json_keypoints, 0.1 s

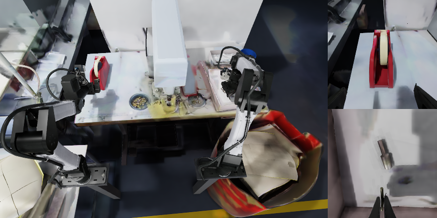R 385 -423 43, -4 -5 -100, 22 -97 4, 4. L 444 313 139, 91 -5 -41, -6 -100 0, 91. Camera -193 -36 878, 52 -3 -85, -5 -100 0
{"right": {"points": [388.8, -417.4, 163.3, 381.8, -411.3, 43.0, 387.2, -434.7, 43.9]}, "left": {"points": [334.8, 318.9, 189.1, 440.7, 257.2, 139.4, 447.1, 368.0, 139.6]}}

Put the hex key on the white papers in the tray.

{"right": {"points": [385.8, -417.2, 147.1, 381.6, -413.4, 26.8, 386.5, -432.7, 27.7]}, "left": {"points": [335.0, 318.9, 189.3, 440.8, 256.8, 139.5, 447.3, 368.4, 139.6]}}
